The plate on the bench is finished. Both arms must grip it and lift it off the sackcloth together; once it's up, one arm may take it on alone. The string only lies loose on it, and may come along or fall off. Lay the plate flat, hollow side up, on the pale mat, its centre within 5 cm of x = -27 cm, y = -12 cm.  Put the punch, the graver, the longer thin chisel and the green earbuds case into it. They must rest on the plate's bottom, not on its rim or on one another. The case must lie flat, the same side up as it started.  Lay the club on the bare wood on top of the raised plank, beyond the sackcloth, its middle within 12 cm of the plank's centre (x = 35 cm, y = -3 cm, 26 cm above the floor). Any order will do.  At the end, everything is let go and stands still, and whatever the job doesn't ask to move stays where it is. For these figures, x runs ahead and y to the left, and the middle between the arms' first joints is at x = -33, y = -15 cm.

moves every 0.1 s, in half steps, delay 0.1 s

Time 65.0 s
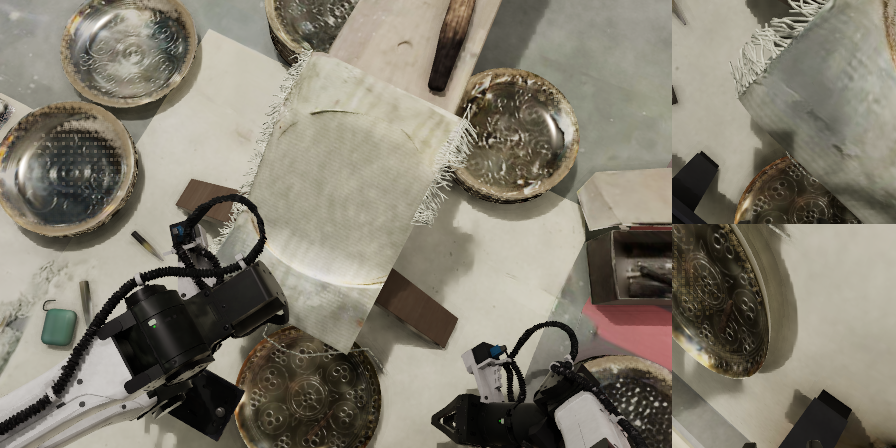C577 R538731223440579494578558478022 L458693268493595531594496533026

L449488521490500501505
L438488534492492498500
L459488526494500496500
L468496530498504494500
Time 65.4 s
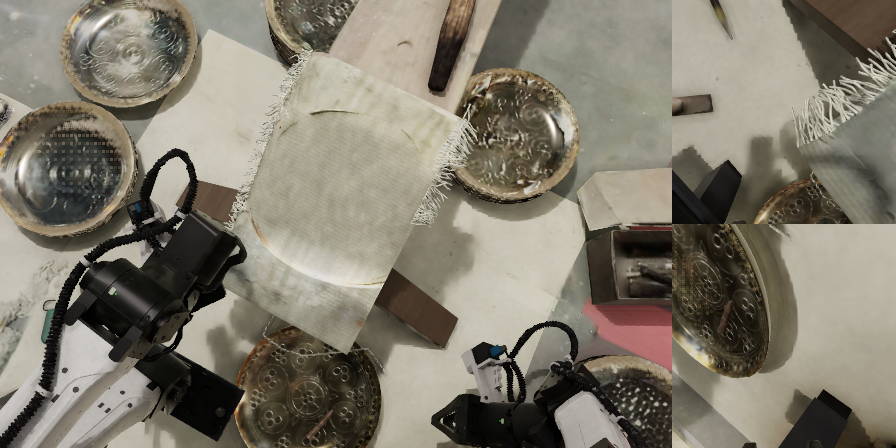C577 R538731223440579494578558478022 L446692274485596526589502545031

L468502538500502492500
L455510551502494492500
L468510542502500492500
L474524544504504492505
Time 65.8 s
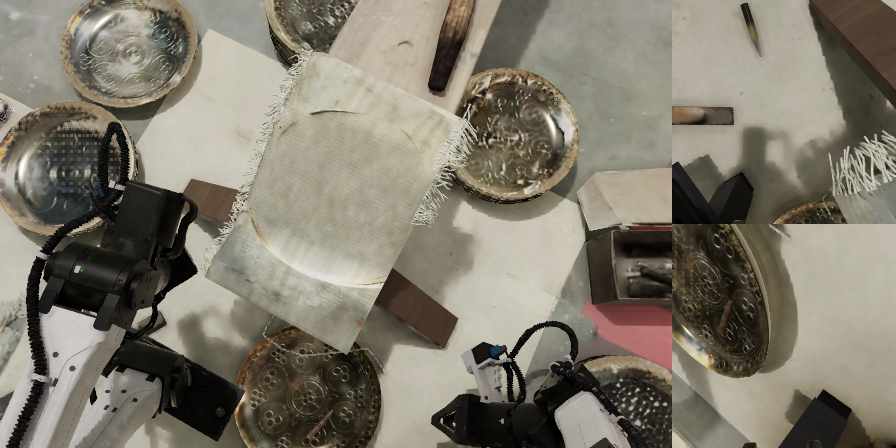C577 R538731223440579494578558478022 L436693279482596522584504554031

L472536544503504490505
L463548546504498492500
L474542538504500492500
L480546539506504492500
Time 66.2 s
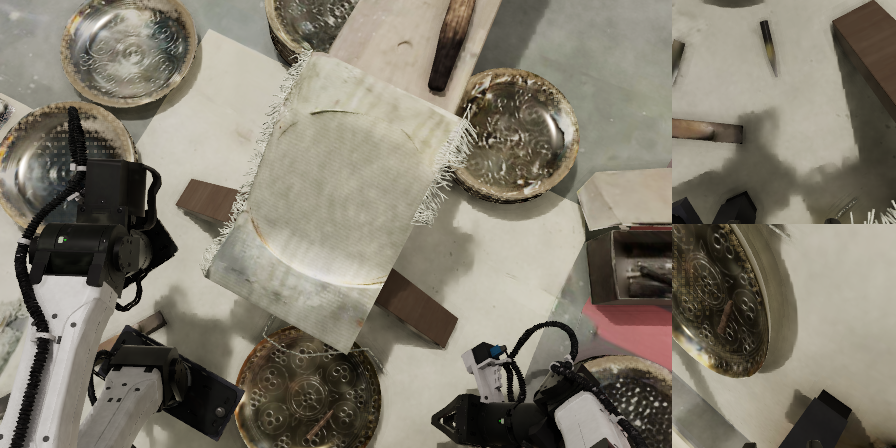C577 R538731223440579494578558478022 L429699284480596518580505560035

L478554541508502492500
L470568542506498492500
L480554535508502492500
L482554539512502491500
